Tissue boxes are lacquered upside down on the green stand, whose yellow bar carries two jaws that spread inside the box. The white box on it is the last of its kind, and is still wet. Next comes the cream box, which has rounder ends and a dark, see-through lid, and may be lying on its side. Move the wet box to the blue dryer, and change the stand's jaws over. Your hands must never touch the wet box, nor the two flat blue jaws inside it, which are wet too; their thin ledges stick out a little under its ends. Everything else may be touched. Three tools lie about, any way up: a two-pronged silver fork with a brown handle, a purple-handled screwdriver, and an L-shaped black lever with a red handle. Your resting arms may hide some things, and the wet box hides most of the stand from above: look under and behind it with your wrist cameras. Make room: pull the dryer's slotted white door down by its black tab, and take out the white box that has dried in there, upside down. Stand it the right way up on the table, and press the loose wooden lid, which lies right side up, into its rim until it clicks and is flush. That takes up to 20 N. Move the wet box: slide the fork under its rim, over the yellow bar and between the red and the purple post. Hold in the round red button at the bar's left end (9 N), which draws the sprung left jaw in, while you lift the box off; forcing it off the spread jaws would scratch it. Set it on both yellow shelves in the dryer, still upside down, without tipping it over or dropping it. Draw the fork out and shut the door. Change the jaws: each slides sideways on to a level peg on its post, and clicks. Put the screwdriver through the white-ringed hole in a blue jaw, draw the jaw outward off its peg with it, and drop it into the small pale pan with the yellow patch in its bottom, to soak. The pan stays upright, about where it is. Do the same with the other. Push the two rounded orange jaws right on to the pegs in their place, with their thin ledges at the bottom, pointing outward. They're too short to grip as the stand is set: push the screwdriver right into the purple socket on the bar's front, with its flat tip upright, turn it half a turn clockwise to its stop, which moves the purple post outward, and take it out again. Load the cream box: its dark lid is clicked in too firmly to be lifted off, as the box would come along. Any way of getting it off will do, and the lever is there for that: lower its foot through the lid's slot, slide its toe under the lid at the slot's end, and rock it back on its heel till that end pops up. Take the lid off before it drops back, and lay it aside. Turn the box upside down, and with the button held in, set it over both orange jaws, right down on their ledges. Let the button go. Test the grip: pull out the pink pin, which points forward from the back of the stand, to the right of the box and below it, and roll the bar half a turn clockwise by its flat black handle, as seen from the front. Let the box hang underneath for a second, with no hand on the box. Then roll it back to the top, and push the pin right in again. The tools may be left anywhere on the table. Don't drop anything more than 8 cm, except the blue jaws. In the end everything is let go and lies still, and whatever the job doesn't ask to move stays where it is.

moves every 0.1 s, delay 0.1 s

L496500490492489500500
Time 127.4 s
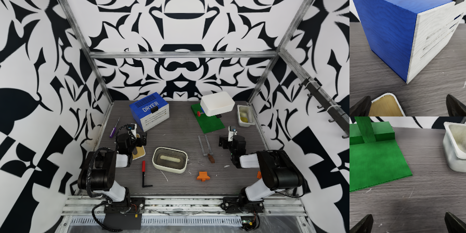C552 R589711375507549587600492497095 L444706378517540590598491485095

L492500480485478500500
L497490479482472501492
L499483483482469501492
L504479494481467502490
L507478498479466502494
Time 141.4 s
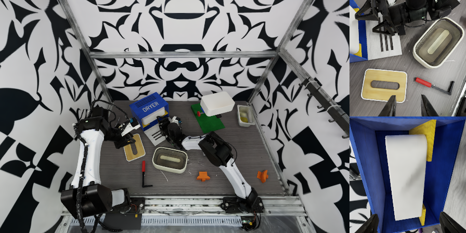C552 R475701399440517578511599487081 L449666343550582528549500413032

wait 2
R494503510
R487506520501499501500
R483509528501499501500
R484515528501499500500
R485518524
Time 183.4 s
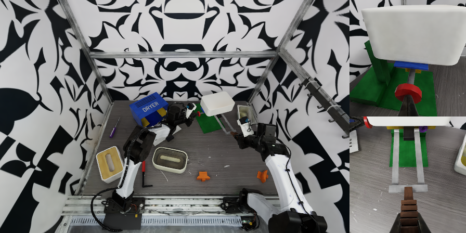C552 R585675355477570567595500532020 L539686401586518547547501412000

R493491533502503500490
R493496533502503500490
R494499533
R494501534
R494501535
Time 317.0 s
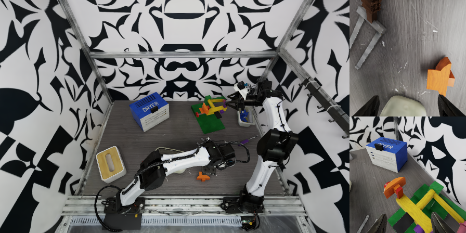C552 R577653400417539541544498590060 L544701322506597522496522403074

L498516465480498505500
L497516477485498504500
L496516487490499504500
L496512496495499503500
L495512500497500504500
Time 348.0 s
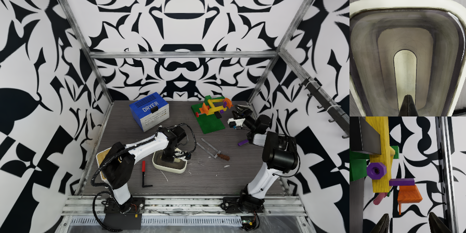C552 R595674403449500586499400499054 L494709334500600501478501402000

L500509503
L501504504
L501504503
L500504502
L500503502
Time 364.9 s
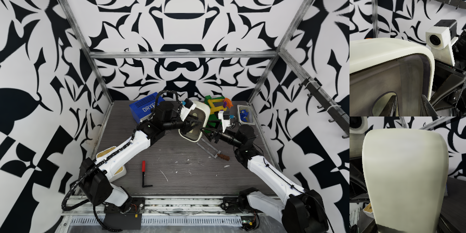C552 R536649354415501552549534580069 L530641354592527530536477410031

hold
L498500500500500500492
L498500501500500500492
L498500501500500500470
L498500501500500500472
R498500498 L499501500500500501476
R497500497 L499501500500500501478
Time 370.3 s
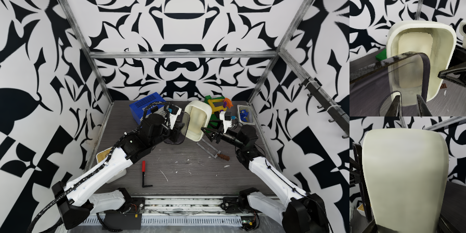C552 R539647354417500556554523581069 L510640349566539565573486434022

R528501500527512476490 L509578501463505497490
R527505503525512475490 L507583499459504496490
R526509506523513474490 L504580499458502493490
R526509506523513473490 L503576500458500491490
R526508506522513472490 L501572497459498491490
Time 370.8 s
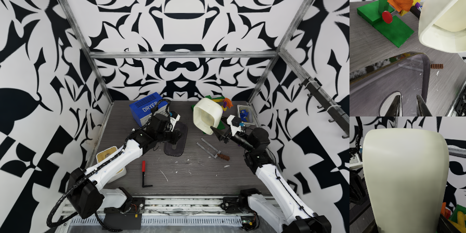C552 R551643354427498569567479571069 L509670352567562541572458445022

R527507507522513472490 L500566496460497490490
R526507509521513471490 L499558495463496490490
R526507510521513471490 L498553494465495490490
R526506511521513470490 L498545494469495491490
R527503512521514469490 L499539494473496492490
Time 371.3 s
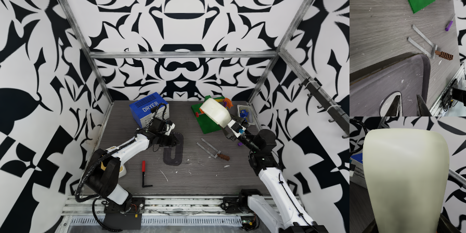C552 R562642357440498580564440547069 L506697352570570514572434477021

R526503513521514468490 L499535495478496493490
R526502513520514468490 L499534496481496494490
R526503515519514467490 L500535497487497496490
R527504516518514467490 L501536498492499497490
R526506519516514467490 L502533497494500498490
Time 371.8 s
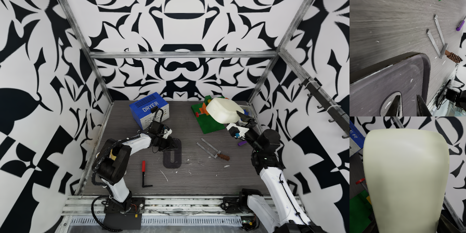C552 R572641362454497589542411519069 L504711352572569503569428496021

R525506520515514468490 L501529496495500498490
R518507522514513471490 L501518496495500499490
R514507522513511474490 L500511494495501500490
R508502526513510479490 L501506495495501499514
R505498530513509482490 L501505495495501499509
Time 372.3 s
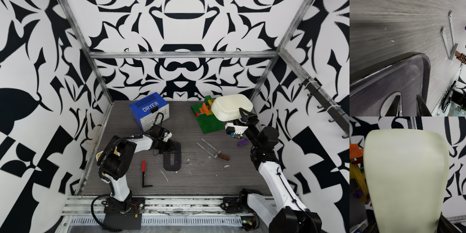C552 R581645370468497595511401501069 L504718351572569502569428497021

R497500537510506488490 L501505495495501499508
R491500543508504492490 L500506495495501500500
R487495546507502495490 L500506495495501500500
R484488546508501497490 L500506495495501500500
R485486540508500498490 L500505496496501500500
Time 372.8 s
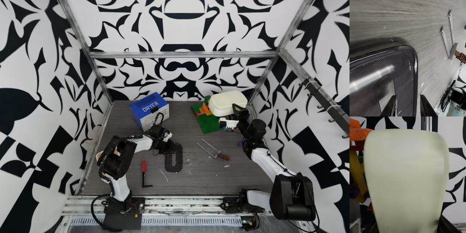C552 R579653386473500596499400500069 L504718351572569501569428497030

R485489535508499499490 L500503498
R487502525504499500490
R488515519500498501490 L501498501
R491511511
R493502506
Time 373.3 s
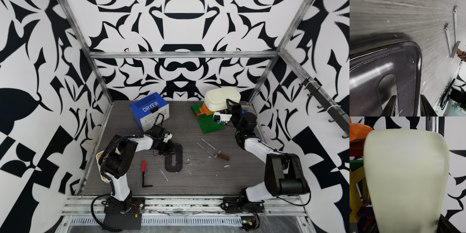C552 R575657397472500596499400500069 L504719350572569498569428499030

R494493503504498501490
R494489502504498501490
R494491502504498501490
R494493502503498501490
R494494502502498501490
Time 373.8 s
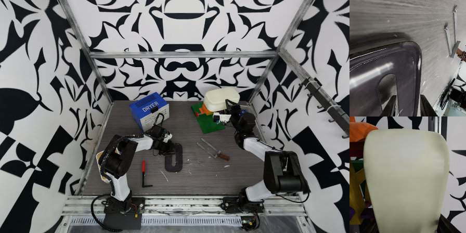C552 R575658398472500596499400499069 L504719350572569498569428499030

R495495501
R497497500
hold
hold
hold
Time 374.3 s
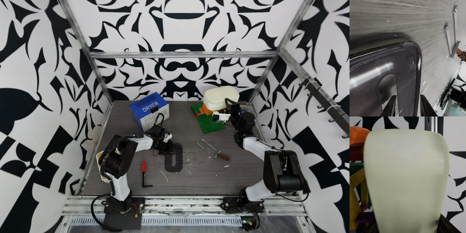C552 R574657399471498596500400497069 L504719350572569498569428499030

hold
L492483500501501500500
L484465499502503500500
L487452517515505499495
L494444534529507497495
L511455543539510495489
L521469547545512496491
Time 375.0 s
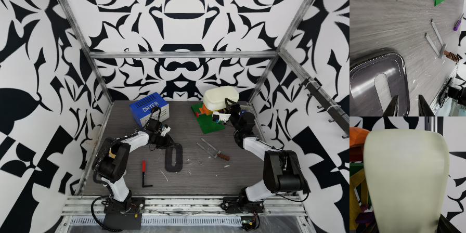C552 R574657398471498596500400497069 L502706357574567506567427485024

L526474550548512496487
L529472554551512496492
L531469554552511497492
L530466553553509497500
L528463549552507496494
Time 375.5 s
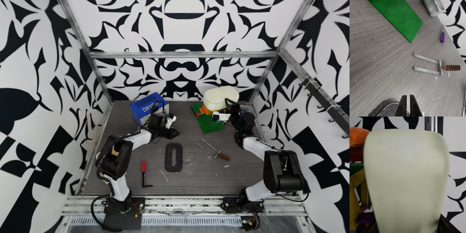C552 R574657398471498596500400497069 L510698374580553527557444441004

L527462546551506496500
L525464540547505496500
L523465536543504497500
L520468530538502497500
L517471526534501497500
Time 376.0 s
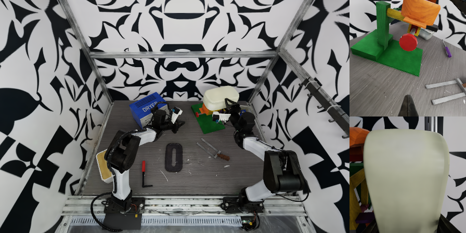C552 R574657398471498596500400497069 L517690387585534541550476417000

L519477522527499497500
L522481521522499498500
L529490517512498498500
L534497514504498499500
L530502509501498499500
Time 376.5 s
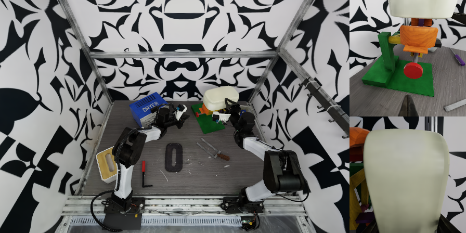C552 R574657398471498596500400498069 L526684396586519547548500412000

L525505506500499499500
L513507504
L506506504
L503504503
L503502502
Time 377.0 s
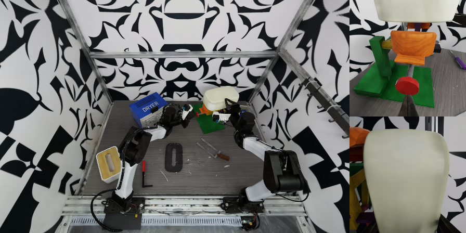C552 R574657398471498596500400498069 L533685397587519546546501411000

L503501501
L503500500
L502499500
L501498501
L500497501
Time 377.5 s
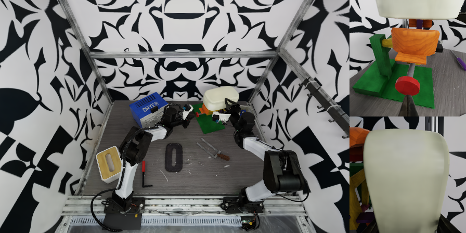C552 R574657398471498596500400498069 L534686397586519547548500412000

L500497500
L500498500
hold
hold
hold
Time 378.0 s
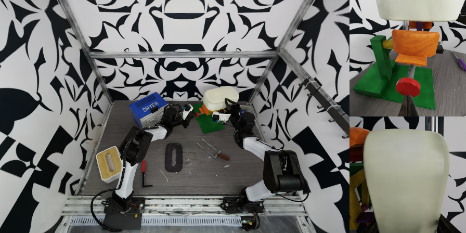C552 R574657398471498596500400498069 L534686398586518547548500412000

hold
R500501500 L507500502
R500502500 L515502503
R500503500 L522503505
R500504500 L524507504499501500500
R500504500 L525509504
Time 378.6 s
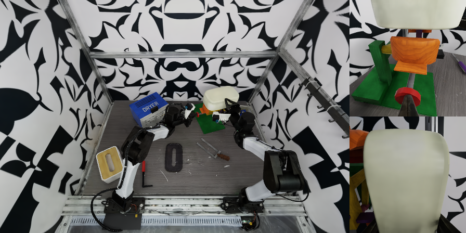C552 R574657398471498596500400498069 L537684399587516547548501412000

R500504500 L529509502
R500504500 L525507497
R500504500 L520507494498501502500
R500510500 L516507492498501502500
R500516500 L515507492498501502500
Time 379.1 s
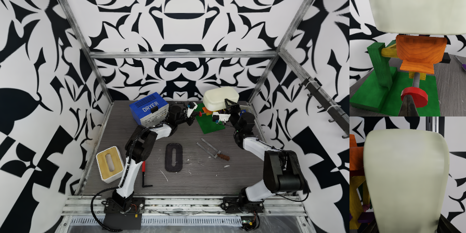C552 R574658398471498596500400498069 L541685402586515548548501412000

R500520500 L515507492498501502500
R500519501 L515507492498501502500
R500513501 L515507492498501501500
R500509500503501500490 L515507492498501501500
R500508500503501500490 L515507492498501501500
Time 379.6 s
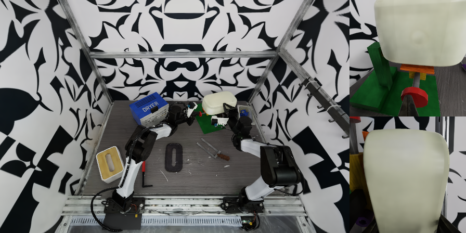C552 R574667398471501596500400501069 L541685402586516548548501412000

R500509500503500500490 L515507492498501501500
R499507500 L515507492498501501500
R499506500 L515507492498501502500
R499505500 L515507492
R499505500 L515507492498501502500
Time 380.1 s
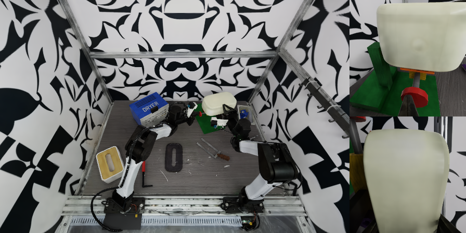C552 R574669398471497596500400497069 L541685402586516548548501412000

R499505500 L515507492
R499505500 L515507492
R499505500 L516507492
R499504500 L516507492
R499504500 L515507492
R499504500 L515507492
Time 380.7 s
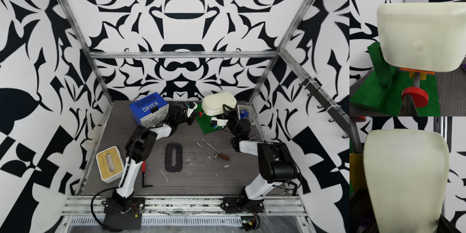C552 R574669398471497596500400497069 L541685403586516548548501413000

R499504500 L516507491
R500504500 L515507491
R500504500 L515507492
R500504500499500500520 L515507492
R500504500499500500520 L516507491
R500504500499500500518 L516507491
R501505500 L515507492
R501506500 L515507492
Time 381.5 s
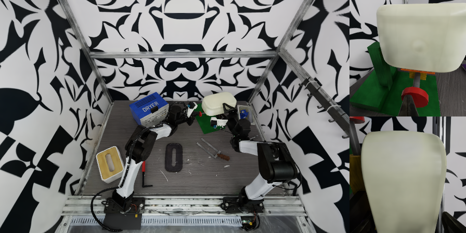C552 R573668398470496595500400496087 L541685403586516548548501413000

R501505500 L515507492
R504504483498498501500 L508506489499503501500
R507502466498495502500 L500506487501504501500
R518500458495494508500 L495505486501504501500
R528498461492493514500 L489505487501504501500
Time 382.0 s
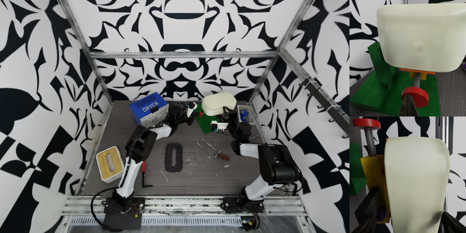C552 R574672392468499595501400499087 L540685403586515548549501413000

R536493484491494520492 L484501484500505502500
R537493501489494523492 L480495482501505501500
R529497510487493524491 L467486482502503499500
R524499513486493525495 L455478486502499497500
R522504512482493529490 L458476489499492494514
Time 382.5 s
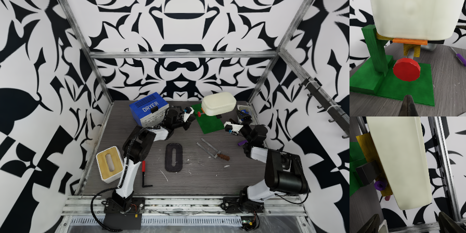C552 R590670388466501594523403509077 L534692397587520545546498411000

R524508512478493533492 L469477490495486492507
R528509514475494539487 L486481489490481488506
R529510516472494543491 L496484490486477484500
R527511516470495545486 L506487490481472479509
R525510515469496546490 L510489491478468474508
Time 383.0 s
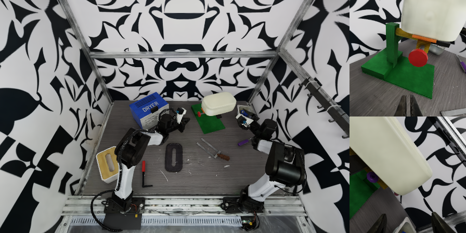C552 R602673395460508591558425532058 L526690394579518558561483422008

R521510514469497546486 L514481494479466468512
R519511513469498546491 L516472496481466463508
R516511513468499546489 L517474497482466460512
R515510513468500546493 L518480497483466459508
R512508512468500545494 L519494497483467459508
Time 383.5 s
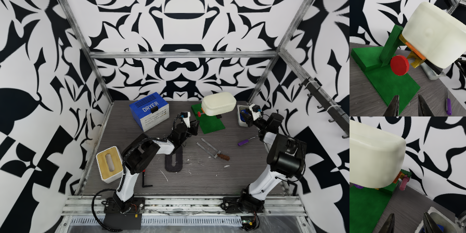C552 R611677401454514587583472549040 L537687388563513576569447451025

R510508512468501545500 L519510494481469462500
R504508512467500545500 L519514493482470462500
R499508512467500545500 L520511493484471461500
R496507512467501544500 L522508493487474462500
R493505511467502543500 L524511493489476465500
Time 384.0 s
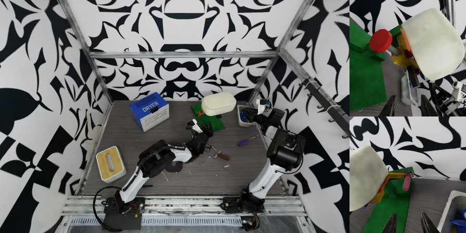C552 R614681408446519582581539544034 L554684382538502593539409486033

R489502514471503539500 L525515496490480470500
R483499516475504536500 L528517499491483475500
R475504523481503527500 L520517513493488483500
R473507530487503520500 L514516525494491491500
R477509535494503511500 L506515529495495498500
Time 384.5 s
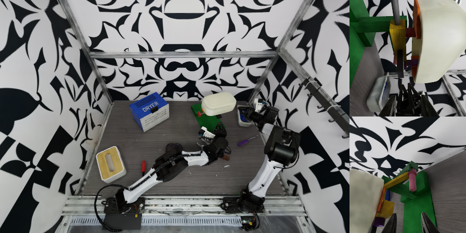C552 R608685413440520578555581522034 L569683381521497598500400497033

R481509535498503505500 L501513531496498502500
R486511528499502502500 L497514521497498505500
R489512521498501501500 L498514510497499505500
R494507513 L500515502497500506500
R499501508 L500515500497500506500
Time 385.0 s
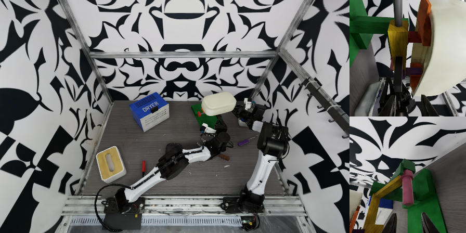C552 R599694423438521576548586515034 L570683389516497599494400498033

R502495506 L500514501497500506500
R504493506 L500514501497500506500
R503493505 L500514501497500505500
R503493505 L500513501498500505500
R503495504 L500512501498500505500
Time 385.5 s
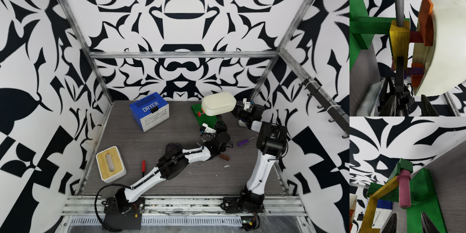C552 R598694424438521576548587514034 L570683389516498599496400499033

R502497503 L500510501498500504500
L500506500
L500502500
R501503499
R500503499
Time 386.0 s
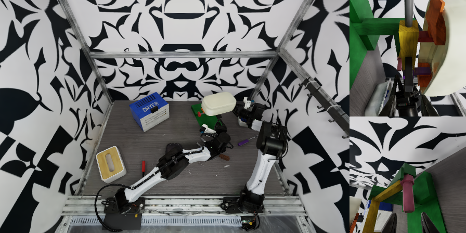C552 R599692425439521577549586516034 L571686389516501599500400501033

R500503499
R500502499
R500502499
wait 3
L502500509500501501500
L504502519499501503500
R494502509499501500500 L506502523499501503500
R487503519498502501500 L503504527498501503500
R483503522499500501500 L499505524499500502500
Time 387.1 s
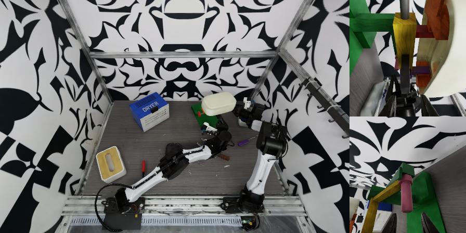C552 R599693425439521577549586515034 L573685392517500598499400500033

R480501520501499500500 L498503520500499500500
R488498512 L499503512
R496496507 L500503506
R500494505 L500502503
R501493504 L500501503
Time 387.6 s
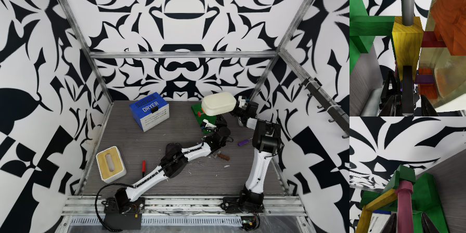C552 R593696430438522576549586515034 L573686398516500599499400500033

R501493504 L500500503
R500495503 L500501503
R500497501 L499502502
L498502502
L498501502
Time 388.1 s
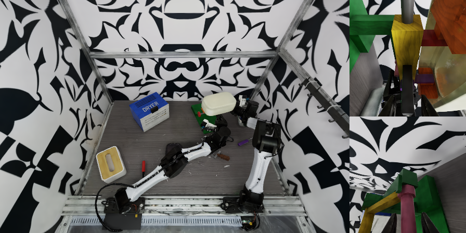C552 R593695431439521576549586515034 L573686398517500599499400500033

L498501502
hold
hold
hold
R499499500500500500466 L501501499500501500476
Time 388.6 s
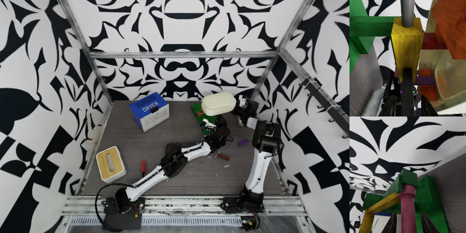C552 R593694431439521576549586515034 L573686399516500599499400500033

R499500500500500500466 L501501499500501500476
R500500500500500500484 L500501499500500500487
R500500500500500500484
R500500500500500500484
hold
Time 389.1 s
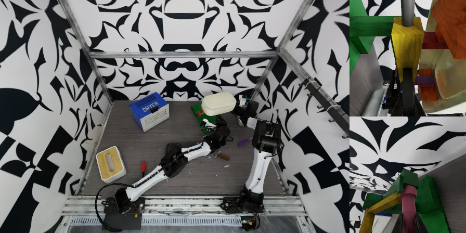C552 R593694431439521576549586515016 L573686399517500599500400500012

L500500499500500500505
hold
hold
hold
R502499492
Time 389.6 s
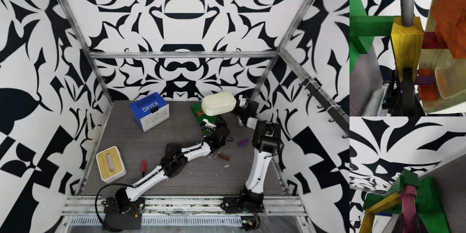C552 R593694431439521576549586516016 L573686399517499599500400500012

R505498483
R507497476
R507496469
R509487469498498501490
R511479470
R514462477
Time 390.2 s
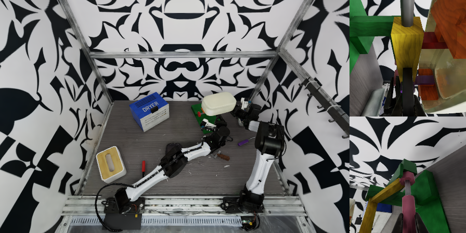C552 R595694424440521577548586514016 L573686399517499599500400499012

R516445484
R516433489502497498490
R516428493503497498490
R518436494503497498490
R519448494501497499490
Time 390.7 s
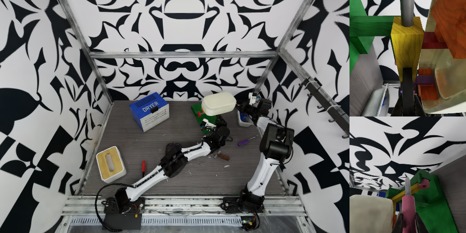C552 R601680422440521577548587513016 L573686399517499599500400500012

R517462494
R515469494
R508481493499497500490
R503490493499497500490
R500497493498497501490
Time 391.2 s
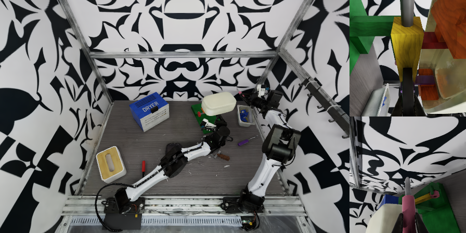C552 R608665423440521577549586515016 L573686399517500599500400500012

R500497494
R501495494
R501493495
R502493496
R501493497
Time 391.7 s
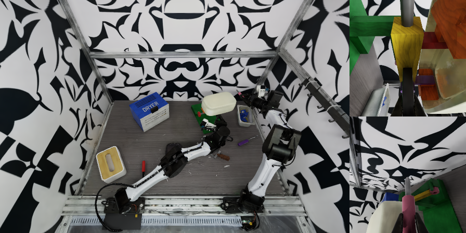C552 R608665422439522576548587514016 L573686399517500599500400500012

R500495498
R499496499
R499497499
R500496499
R500496499
R500497500
R500497499
R500497499
R500497500
R500497500
R500497500
R500497499 L500500500501500509507
R500497500 L500500500503500519500
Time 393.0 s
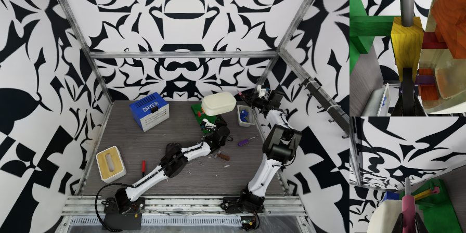C552 R609665421438521575548587515016 L573686399517500599500400500012

R500498500 L500500500505499532509
L500501500506499545500
L500500500508499554514
L500500500509499559500
L500499500509499560496
